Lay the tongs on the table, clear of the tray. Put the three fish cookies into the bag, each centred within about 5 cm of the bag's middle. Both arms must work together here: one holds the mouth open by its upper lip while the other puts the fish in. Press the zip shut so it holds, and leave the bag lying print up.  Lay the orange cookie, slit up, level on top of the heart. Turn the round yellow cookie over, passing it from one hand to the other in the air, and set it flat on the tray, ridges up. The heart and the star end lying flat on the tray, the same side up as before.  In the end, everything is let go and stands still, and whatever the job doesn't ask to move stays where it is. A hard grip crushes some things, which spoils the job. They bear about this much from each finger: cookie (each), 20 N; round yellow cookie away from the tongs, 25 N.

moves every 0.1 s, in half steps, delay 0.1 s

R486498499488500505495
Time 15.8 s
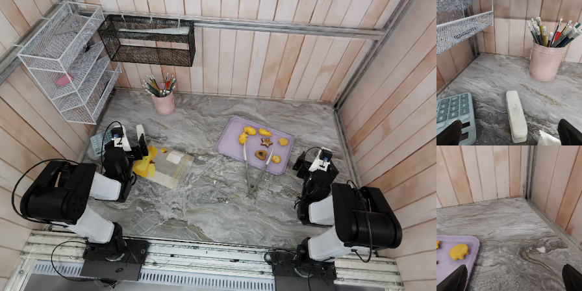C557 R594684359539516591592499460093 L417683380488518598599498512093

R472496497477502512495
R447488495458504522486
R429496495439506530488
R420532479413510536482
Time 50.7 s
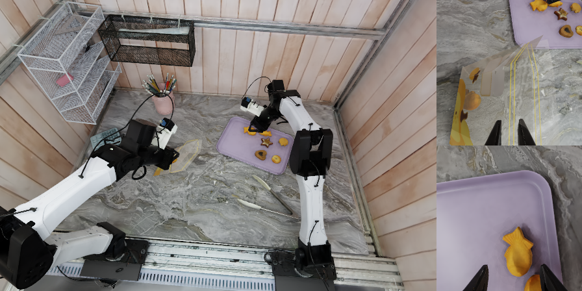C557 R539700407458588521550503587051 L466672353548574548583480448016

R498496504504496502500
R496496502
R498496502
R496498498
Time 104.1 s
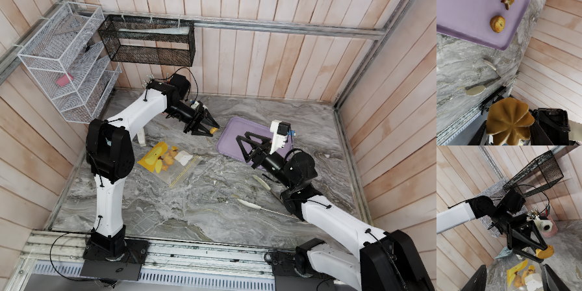C557 R521645351429496571558554561054 L501667373579557479560422513039

R602612408419502429500 L511570529588544560500
R578594414433498444500 L518584543590544562500
R553594425440496457500 L527594558592542562500
R527602443445494471500 L539610575594542562500
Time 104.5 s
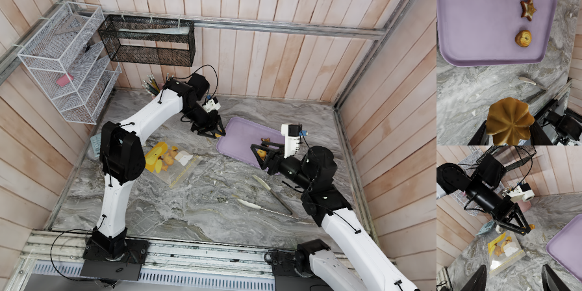C557 R532646345434519573571549551054 L505675374559580490576441474039

R507602463450494481500 L548618588596542559500
R502588476457496488500 L542610588589538552500
R500566482467498491500 L534600583581532545500
R501552486471498495500 L516588567557520529500
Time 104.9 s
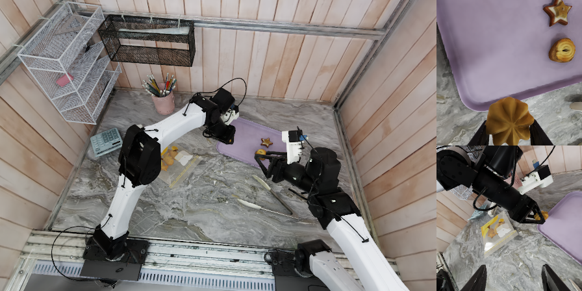C557 R534653341435533569574549546054 L514694380534593517576484437039

R501546486475498494500 L509578555538512517500
R501540488478498496500 L504564546523504508500
R501528488484498498500 L505556536516502502500
R501520492488500497500 L505550528512502501500
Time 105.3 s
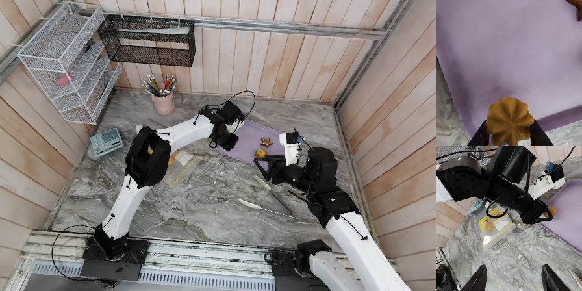C557 R534658340435539565574551543054 L514704384529592527574497432039

R501510494494500499500 L504548522508502501500
R502504498 L504544520506502501500
L502544518506500501500
L499536514
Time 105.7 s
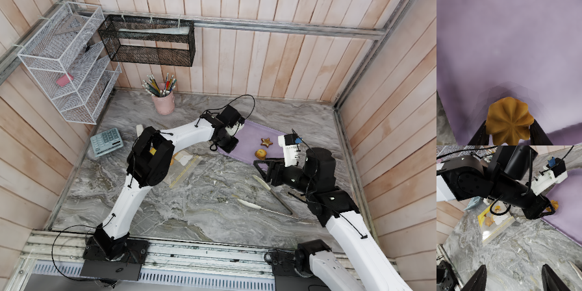C557 R534659339435542564575552542054 L515709385529591528573498432039

L499528514
L499520516
L499518514
L499520512504500504514
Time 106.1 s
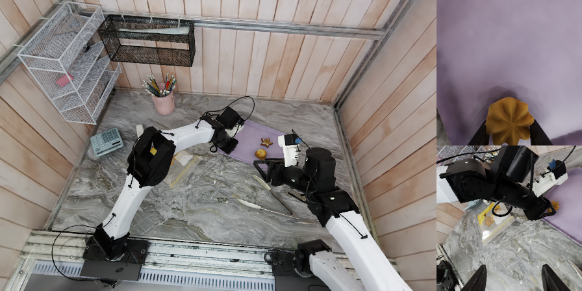C557 R534659339435542564575552542054 L515710385529591529573498432039

L499520512
L499516510502500504509
L499508508
L501482506
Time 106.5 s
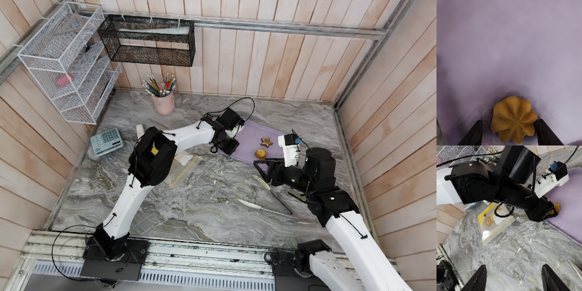C557 R534659339435542564575552542054 L515711386528591531573500432052

L498460504
L494434497
L489410489
L471390469
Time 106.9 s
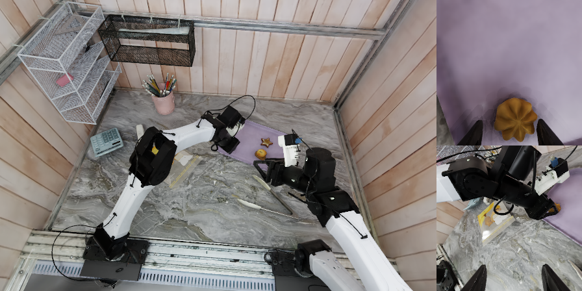C557 R534659339435542564575552542054 L515709387527591530573501432052

L455364452
L453356448505500493500
L455370450505500493500
L469418467
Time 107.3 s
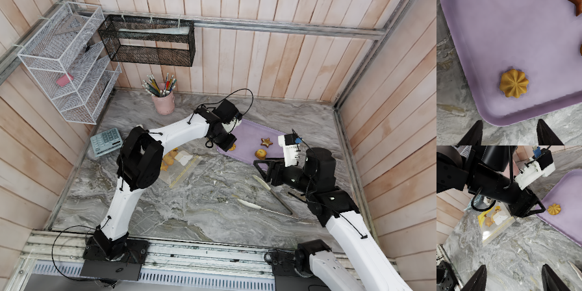C557 R534659339435541564575552542054 L509692381528591531573501432052

L480460478
L487482485
L489482487
L491480489
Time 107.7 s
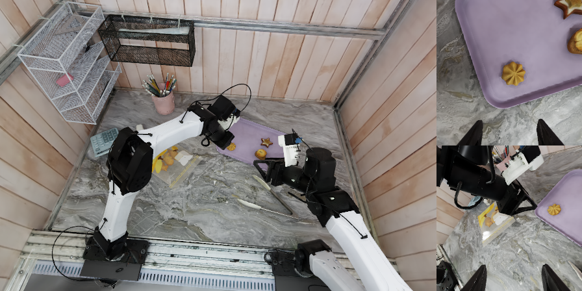C557 R534659339435541564575552542054 L508690379528591531573501432052

L491480489
L493480491
L495476494
L500478498
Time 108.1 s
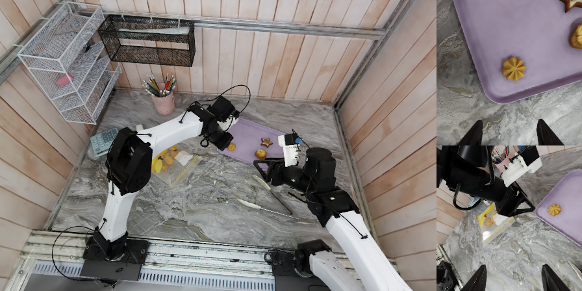C557 R534659339435541564575552542054 L506689378527591530573500432052

L502486500
L502496500
hold
hold
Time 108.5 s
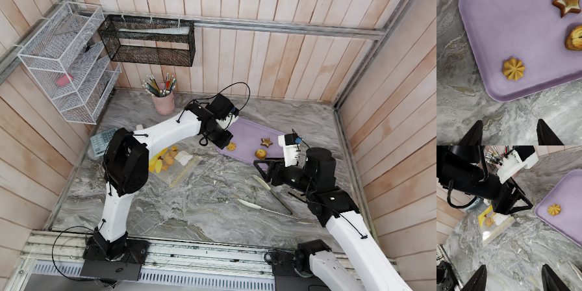C557 R534659339435541564575552542054 L506687378528591531573500432052

hold
hold
hold
hold
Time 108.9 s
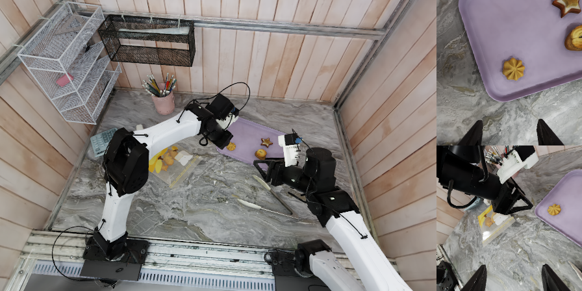C557 R534659339435541564575552542054 L506687378528591531573500432052

hold
hold
hold
hold
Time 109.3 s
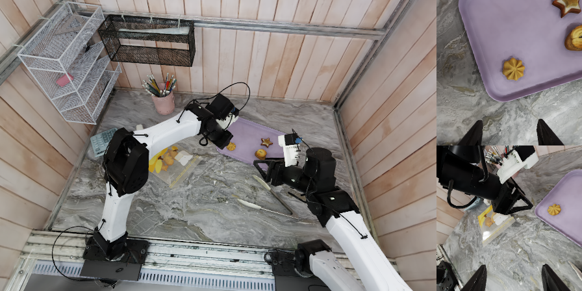C557 R534659339435541564575552542054 L506687378528591531573500432052

hold
hold
